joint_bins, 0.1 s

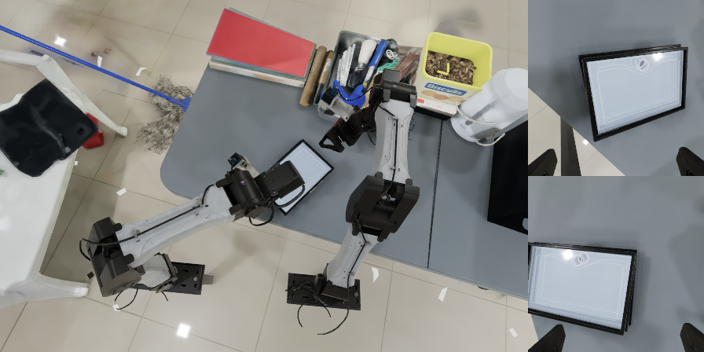R joints -9 121 118 -85 -30 -63, 423 -209 168, 11 49 -86, 82 -54 -20, 93. L joints -56 91 80 -58 -16 -99, 242 -45 172, 42 -13 -90, 63 -67 39, 94. Camera 5 -45 902, 35 2 -94, 9 -100 1

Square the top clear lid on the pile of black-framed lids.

done
